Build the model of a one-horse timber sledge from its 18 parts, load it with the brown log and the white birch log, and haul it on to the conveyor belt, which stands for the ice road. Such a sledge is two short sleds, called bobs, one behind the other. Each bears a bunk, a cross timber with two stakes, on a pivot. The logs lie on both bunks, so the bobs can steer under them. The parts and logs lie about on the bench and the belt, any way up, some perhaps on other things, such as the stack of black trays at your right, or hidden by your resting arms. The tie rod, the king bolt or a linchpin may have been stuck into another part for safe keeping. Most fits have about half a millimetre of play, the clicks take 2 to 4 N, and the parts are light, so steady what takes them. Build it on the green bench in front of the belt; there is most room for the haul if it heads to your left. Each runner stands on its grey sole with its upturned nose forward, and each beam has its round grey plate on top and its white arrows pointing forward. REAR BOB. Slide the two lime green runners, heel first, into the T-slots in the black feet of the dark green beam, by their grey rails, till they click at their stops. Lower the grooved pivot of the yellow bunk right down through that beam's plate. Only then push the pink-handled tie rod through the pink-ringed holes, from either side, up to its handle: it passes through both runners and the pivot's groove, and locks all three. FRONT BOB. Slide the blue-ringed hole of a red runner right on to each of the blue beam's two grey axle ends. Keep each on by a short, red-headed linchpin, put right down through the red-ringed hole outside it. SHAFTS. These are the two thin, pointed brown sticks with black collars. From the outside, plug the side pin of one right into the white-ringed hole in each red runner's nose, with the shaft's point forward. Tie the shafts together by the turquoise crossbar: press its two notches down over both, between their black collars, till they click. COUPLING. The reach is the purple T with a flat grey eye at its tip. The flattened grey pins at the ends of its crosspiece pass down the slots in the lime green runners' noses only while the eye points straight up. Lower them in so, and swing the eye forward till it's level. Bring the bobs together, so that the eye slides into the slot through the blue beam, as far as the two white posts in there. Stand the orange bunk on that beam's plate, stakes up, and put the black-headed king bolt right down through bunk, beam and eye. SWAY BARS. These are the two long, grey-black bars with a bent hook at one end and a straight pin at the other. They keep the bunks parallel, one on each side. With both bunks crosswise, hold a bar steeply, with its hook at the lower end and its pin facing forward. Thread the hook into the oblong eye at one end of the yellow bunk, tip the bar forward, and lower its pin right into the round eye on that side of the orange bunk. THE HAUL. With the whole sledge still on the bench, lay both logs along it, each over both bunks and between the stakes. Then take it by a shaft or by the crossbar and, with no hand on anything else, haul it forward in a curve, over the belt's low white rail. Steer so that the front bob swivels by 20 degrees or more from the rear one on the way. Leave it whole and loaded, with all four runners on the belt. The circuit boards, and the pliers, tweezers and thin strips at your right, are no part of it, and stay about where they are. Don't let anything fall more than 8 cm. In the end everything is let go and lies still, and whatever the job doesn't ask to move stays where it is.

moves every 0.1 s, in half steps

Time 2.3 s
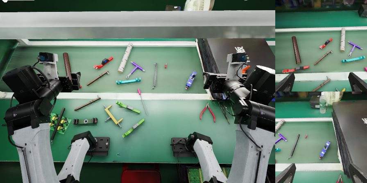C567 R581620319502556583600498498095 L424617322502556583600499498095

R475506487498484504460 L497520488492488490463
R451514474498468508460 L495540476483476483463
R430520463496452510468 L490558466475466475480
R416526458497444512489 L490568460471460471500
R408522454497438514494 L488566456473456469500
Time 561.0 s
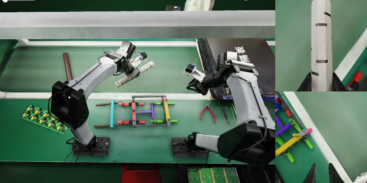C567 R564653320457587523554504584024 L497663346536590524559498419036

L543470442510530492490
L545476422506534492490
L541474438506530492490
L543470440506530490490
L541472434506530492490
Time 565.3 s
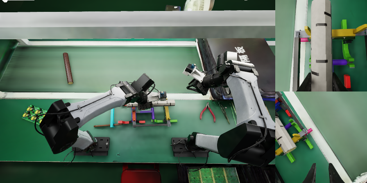C567 R564653320457587523554504584024 L518669301550587501504499400036

L500534502496498504490
L498532504496498504490
L498530504496498504490
L496528504496498506490
L496530504494498506490
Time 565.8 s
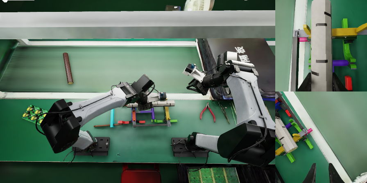C567 R564653320457587523554504584024 L518671301550587501504499400036

L496528504494498506490
L496528504494498506490
L496524502496498504490
L496522502496498504490
L496522502496498504490
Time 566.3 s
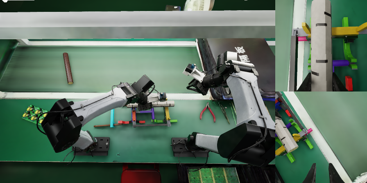C567 R564653320457587523554504584024 L518672301550587501504499400036

L496518502496498504490
L498516502496498504490
L498512500
L498506500
hold
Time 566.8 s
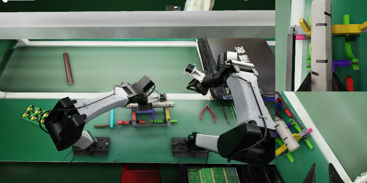C567 R564653320457587523554504584024 L517674301548588499504497400036

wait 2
L494504496498500504515
L488506491494502506515
L480486491494500506514
L474466491494500506500
L474442499500500502500
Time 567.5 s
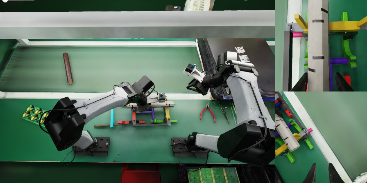C567 R564653320457587523554504584024 L516674300546589497504494400049

L478418509506500496500
L484430507506500496500
L488456503
L488484495
L486494495
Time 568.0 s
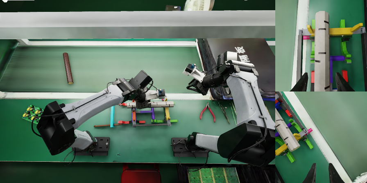C567 R564653320457587523554504584024 L515665301549587500505497400049

L488492497
L490492496
L492490498
L496490500
L498490502
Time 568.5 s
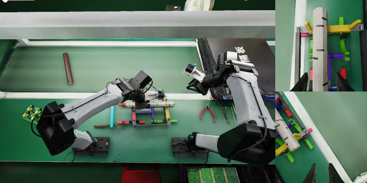C567 R564653320457587523554504584024 L514665300548588498504496400049

L500492504
L500496504
hold
hold
hold
L473498515500490502518
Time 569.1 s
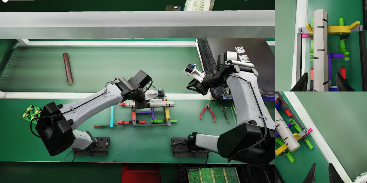C567 R564653320457587523554504584024 L514664301548588499504496400053

L447496528498480504518
L424496539496470504510
L437506523496478506500
L435516517492476508500
L431520519490474510500
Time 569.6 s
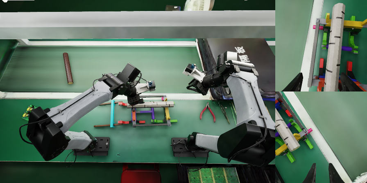C567 R564653320457587523554504584024 L503660309549587507519498402067

L417518526488468511500
L433516519490474508500
L435516515490476508500
L431516517490474508500
L419516524488468509500
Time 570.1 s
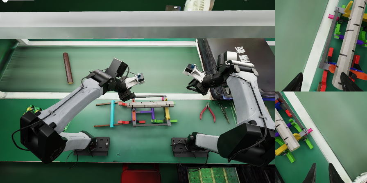C567 R564653320457587523554504584024 L490659316545588514536496407067

L435516517490476508500
L439516513488476509500
L433514517488474507500
L421510528488468507500
L439508521492476506500
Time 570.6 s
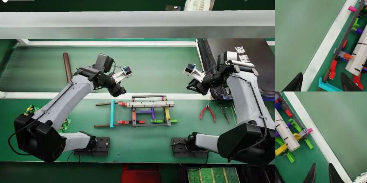C567 R564653320457587523554504584024 L476659323540590518553494415067

L445504520492478506500
L439500527494476504500
L426498535492470504500
L441504527492476504500
L445510524490476506500
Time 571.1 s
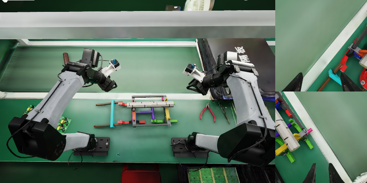C567 R564653320457587523554504584024 L463656329536590524566494425067

L439516525488474507500
L425516533486468507500
L441516527488474505500
L443520527488476505500
L439524527488474505500
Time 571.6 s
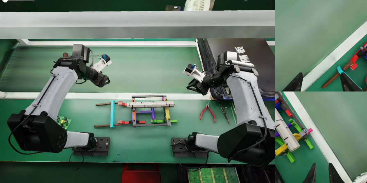C567 R564653320457587523554504584024 L452656335530591527576494436067

L424524535488468505500
L441524527488474505500
L443528527488474505500
L439530529488472505500
L424534535488468505500
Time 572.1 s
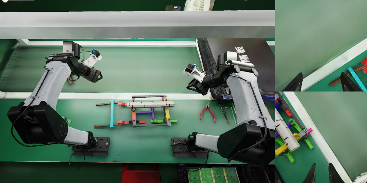C567 R564653320457587523554504584024 L439657342523593529586494450067

L439532527490474504500
L443536529490474502500
L439538535492472502500
L424540545492466504500
L437538535494472504500
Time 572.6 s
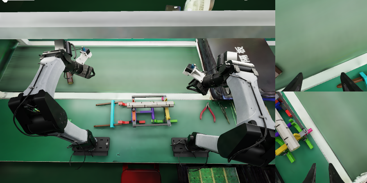C567 R564653320457587523554504584024 L426661348517594529594494466067

L439536535494472504500
L438536537494472504500
L422542548494466504500
L437540535494472504500
L439542533494472502500
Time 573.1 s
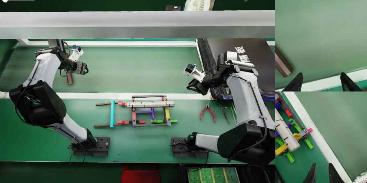C567 R564653320457587523554504584024 L414665354511595530598495481067

L435540535494470502500
L422542546494466504500
L437542533492472504500
L439546531492472502500
L435544531492470502500
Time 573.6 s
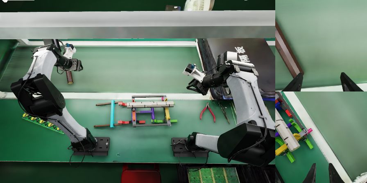C567 R564653320457587523554504584024 L402669361504595530600496497067

L422548540492466502500
L439546525490472502500
L441550521488470503500
L441550521488470501500
L429552529488466503500
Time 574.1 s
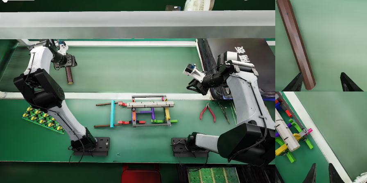C567 R564653320457587523554504584024 L389672370498595531599498513067

L441554515488470501500
L450554506486472499500
L460550504486476499500
L462544510488478501500
L466548504488480499500
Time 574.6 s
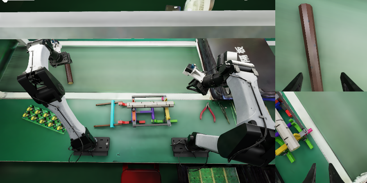C567 R564653320457587523554504584024 L379674375493595530597499526067

L472548495486482499500
L478548495486484499500
L480546495488486499500
L482546495488488499500
L482546495488488499500
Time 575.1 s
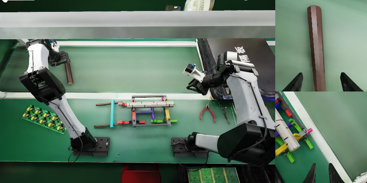C567 R564653320457587523554504584024 L375676376491596528595500532067

L480546495488488499500
L486544493488488499500
L492544490488490499500
L495542488488492499500
L498542490490494498500
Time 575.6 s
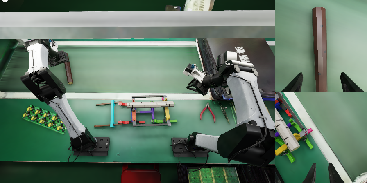C567 R564653320457587523554504584024 L374676377490596527594500534067

L498542490490494498500
L498542490490494498500
L498538492490496498500
L500528494494498498500
L500510496
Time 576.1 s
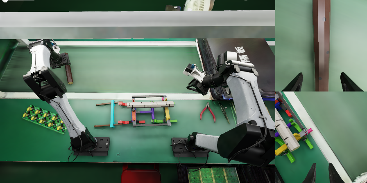C567 R564653320457587523554504584024 L373682376491597522593501536067

L500496500
L500494500
L500494500
L500494500
L500492500
L500490502
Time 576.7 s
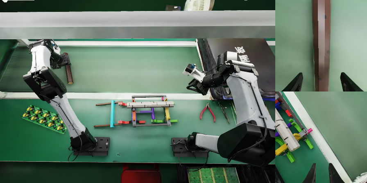C567 R564653320457587523554504584024 L374683375491597521593501537067

L498488504
L498486504
L498486504
L496504510504500502489
L495516514504500502489
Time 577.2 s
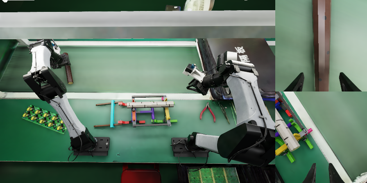C567 R564653320457587523554504584024 L373683376490597522593501537060

L495524514504500500493
L498534510
L500544506
L500548502496500496500
L500546502494500496500
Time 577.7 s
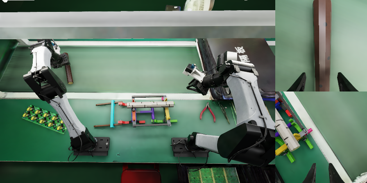C567 R564653320457587523554504584024 L372684378489596525593501537056

L502550502494500496500
L502556500492500494500
L502556500492500494500
L502550500494500496500
L502542500494500496500
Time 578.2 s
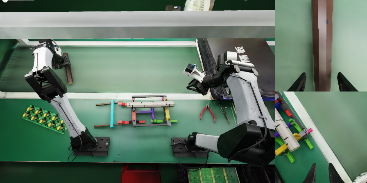C567 R564653320457587523554504584024 L372687378490597524593501537056

L502536500
L504536498494500496500
L504536498494500496500
L504536498496500496500
L504532498
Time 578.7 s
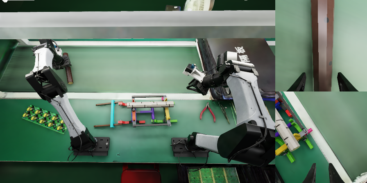C567 R564653320457587523554504584024 L372690378490597523593501537056

L502522500
L502512500
L502508498
L502504498
hold
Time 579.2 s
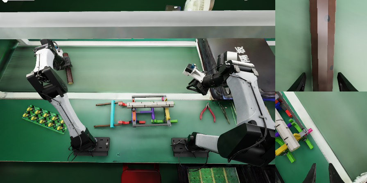C567 R564653320457587523554504584024 L372692378491597523593501537056

hold
hold
hold
hold
hold
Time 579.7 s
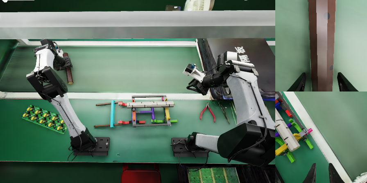C567 R564653320457587523554504584024 L373692377491597522593500537056

L500496500500500500460
L500496500500500500460
L500496500500500500463
L500496500500500500465
L500496500500500500465
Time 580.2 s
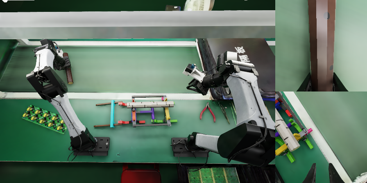C567 R564653320457587523554504584024 L373692377491597522593500537035

L500496500500500500465
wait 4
L502466496
L504434492
L502388502508502506490
L497348514521504511490
L514326509529514515490
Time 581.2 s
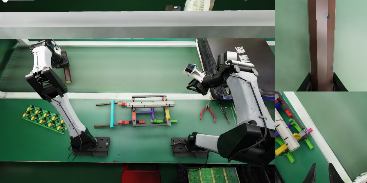C567 R564653320457587523554504584024 L373684377492597522593500536036

L516350507527514515490
L532344503529522515490
L550384492523526513490
L569424475514532509490
L583442470512536507490
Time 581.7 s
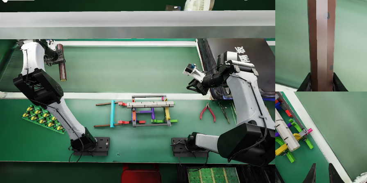C567 R564653320457587523554504584024 L378666371490595529596501529035

L566446491514532509490
L562448495516532509490
L564454489516532509490
L575462475514534507490
L565460483514530507490
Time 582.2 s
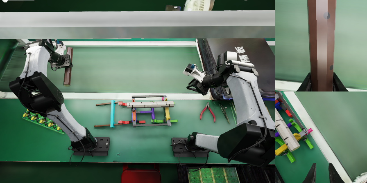C567 R564653320457587523554504584024 L393665362496596528599501511036

L565456487516532507490
L567460487516532507490
L579468472512534505490
L565466483512530505490
L565466483514530505490
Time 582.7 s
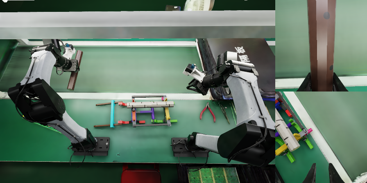C567 R564653320457587523554504584024 L405663355500596528600501495036

L567470479514532505490
L580476464510534504490
L567472479512530503490
L565470481512530501490
L567476475512530501490
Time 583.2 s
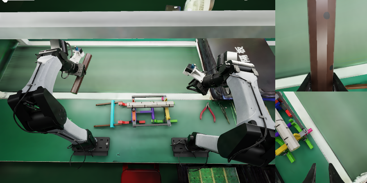C567 R564653320457587523554504584024 L417663348504596528598502480036

L580480462508534502490
L569478473510530502490
L567476473510530502490
L569482467508530502490
L580486456506532502490
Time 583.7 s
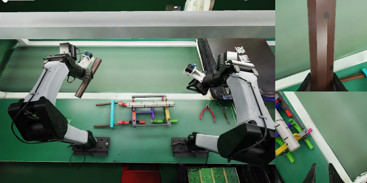C567 R564653320457587523554504584024 L430662340508596526593502464036

L567484467508528500490
L563484465508526500490
L566486463506528500490
L578488454504532502490
L565486465506528500490
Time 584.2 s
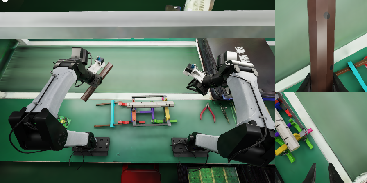C567 R564653320457587523554504584024 L443662333513596524586502449036

L560488463506526500490
L562490459506526500490
L574492451504530502490
L560490461504526500490
L556490463504524500490
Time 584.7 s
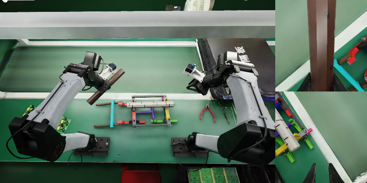C567 R564653320457587523554504584024 L456661325516596521576501435036

L560492459504524500490
L574492451504530502490
L558490459504524500490
L552490462504520500490
L554492460504520500490
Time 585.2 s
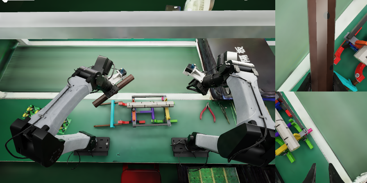C567 R564653320457587523554504584024 L467661318519597517565501424036

L570492451504526500490
L556492459504522500490
L552492462504520500490
L556492461504522500490
L570492455504528500490
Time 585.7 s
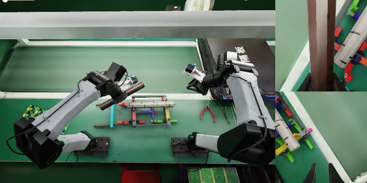C567 R564653320457587523554504584024 L480661309521597513551501414036

L558492463504522498490
L557492469504522498490
L563490469504522498490
L576488463504528498490
L565488469504522498490
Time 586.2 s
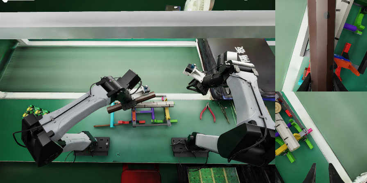C567 R564653320457587523554504584024 L492662300522597508534500406036

L563486471504522496490
L567488469504524496490
L580488460502528496490
L567488467502524496490
L567490469504522494490
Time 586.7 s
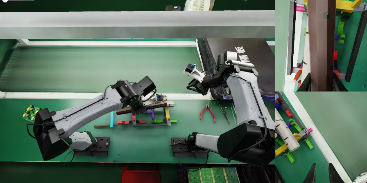C567 R564653320457587523554504584024 L504662293523597504519499402036

L567490471504522492490
L575490471504522492490
L575490471504522490490
L559488479504516490490
L538498488504512492490
